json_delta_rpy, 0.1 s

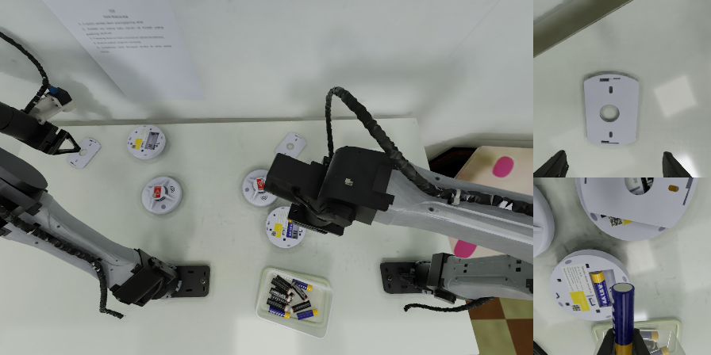R 125 -22 118, -2 3 -100, -32 -95 -2, 13. L 339 591 76, 12 -7 -99, -46 -89 1, 71. Camera 43 73 624, 33 -1 -94, -2 -100 0

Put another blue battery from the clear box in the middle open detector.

{"right": {"position": {"x": -2.5, "y": 2.4, "z": -6.4}, "rotation": {"roll": 0.0, "pitch": 0.3, "yaw": 0.6}, "grip": 0.09}}
